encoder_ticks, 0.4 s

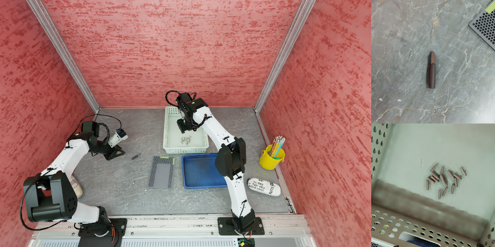R joints 30 125 128 -75 2 6, 425 -68 170, 28 12 -95, 40 -92 0, 56. L joints 8 84 62 -49 28 53, 320 269 127, 34 -43 -84, -77 -64 2, 34. Camera -133 -58 888, 64 -1 -77, -1 -100 0
2387,3471,3500,1195,2069,2117,56,2142,3005,2748,1489,2371,2651,34

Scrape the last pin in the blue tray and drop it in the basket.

done
